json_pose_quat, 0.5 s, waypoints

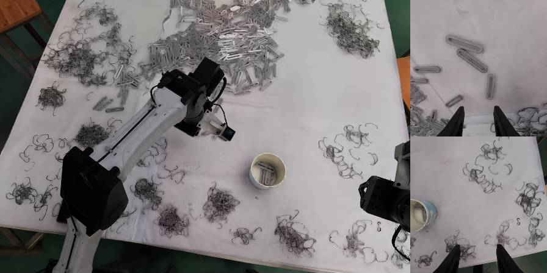R 284 -339 220, 39 -8 -92, -20 -98 0, 45. L 448 61 74, 16 -4 -99, -91 39 -17, 36. Camera 151 2 761, 35 4 -93, 14 -99 1
{"right": {"position": [0.284, -0.339, 0.220], "rotation": [0.019, 0.974, -0.098, 0.204], "gripper": 0.045}, "left": {"position": [0.448, 0.061, 0.074], "rotation": [0.057, -0.550, 0.830, -0.064], "gripper": 0.036}}

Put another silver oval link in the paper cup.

{"left": {"position": [0.449, 0.081, 0.040], "rotation": [0.023, -0.541, 0.840, -0.028]}}
